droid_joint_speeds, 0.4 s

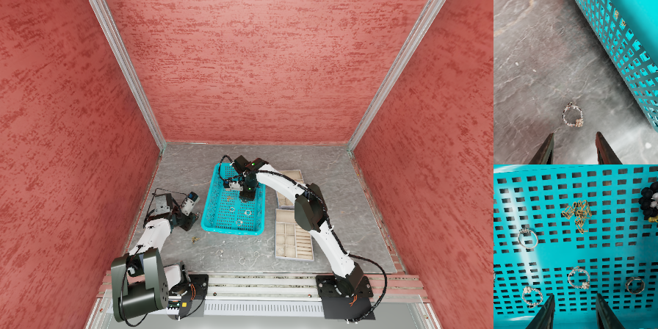R joints 44 141 129 -68 -7 -37, 357 70 50, 3 20 -98, 99 -15 0, 42. L joints 14 68 28 -22 26 40, 262 301 49, 51 -31 -80, -52 -85 0, 41. Camera -122 62 880, 63 0 -77, 1 -100 0

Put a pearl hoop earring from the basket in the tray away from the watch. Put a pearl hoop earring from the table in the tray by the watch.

[0.00, 0.07, 0.04, 0.00, -0.01, -0.01, 0.57, -0.06, 0.17, -0.14, 0.37, -0.05, -0.10, 0.57]
